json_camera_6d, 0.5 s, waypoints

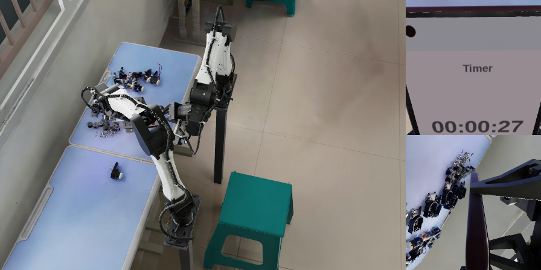R -153 -71 1663, -88 8 46, -47 -13 -87, 11. L -216 -64 1688, 46 13 88, -1 -99 15, 78. Camera 1605, 0 -59 -81
{"right": {"position": [-0.153, -0.071, 1.663], "rotation": [0.005, 0.988, -0.152, -0.469, -0.132, -0.873], "gripper": 0.011}, "left": {"position": [-0.216, -0.064, 1.688], "rotation": [-0.886, 0.079, 0.457, -0.010, -0.988, 0.152], "gripper": 0.078}}

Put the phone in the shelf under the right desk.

{"right": {"position": [-0.152, -0.070, 1.666], "rotation": [0.012, 0.991, -0.133, -0.474, -0.111, -0.873], "gripper": 0.000}, "left": {"position": [-0.216, -0.064, 1.688], "rotation": [-0.886, 0.079, 0.457, -0.009, -0.988, 0.152], "gripper": 0.094}}
